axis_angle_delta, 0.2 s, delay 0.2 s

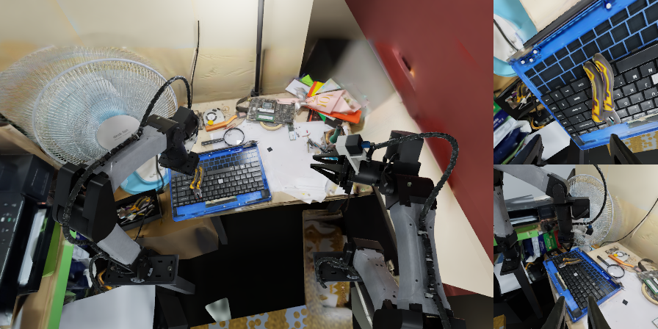R 194 -178 293, 34 93 -17, 94 -34 -1, 22. L 287 192 92, 8 6 -100, -33 -94 -8, 61. Camera -122 -22 888, 47 1 -88, -1 -100 -2

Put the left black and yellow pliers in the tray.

right position: 0.0 0.0 0.0; rotation: 0.48 0.74 0.47 0.1; gripper: 2.2
left position: -0.8 -2.4 -0.9; rotation: -0.34 0.66 0.66 7.2; gripper: 6.1
